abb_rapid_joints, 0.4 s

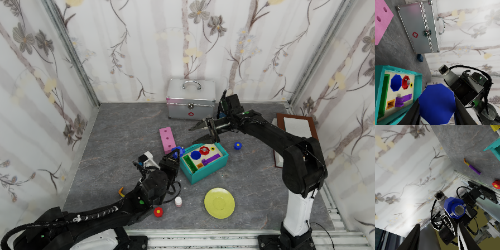R joints 25 112 91 -28 -71 80, 340 30 236, -21 94 -25, -56 -33 -76, 49. L joints -52 62 19 34 -33 -89, 273 97 205, 93 -34 -13, 8 -16 98, 41. Camera -127 59 881, 63 -1 -78, -1 -100 0
T_ROB_R: MoveAbsJ [25.1,111.6,91.0,-27.7,-70.9,80.0], vmax, fine, tool0;
T_ROB_R: g_MoveTo 49.4;
T_ROB_L: MoveAbsJ [-52.1,62.3,19.2,34.3,-32.5,-89.3], vmax, fine, tool0;
T_ROB_L: g_MoveTo 41.2;

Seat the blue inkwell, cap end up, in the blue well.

T_ROB_R: MoveAbsJ [24.7,123.3,110.7,-70.2,-71.8,92.8], vmax, fine, tool0;
T_ROB_R: g_MoveTo 48.8;
T_ROB_L: MoveAbsJ [-51.5,62.4,20.8,31.9,-31.3,-85.7], vmax, fine, tool0;
T_ROB_L: g_MoveTo 0.0;
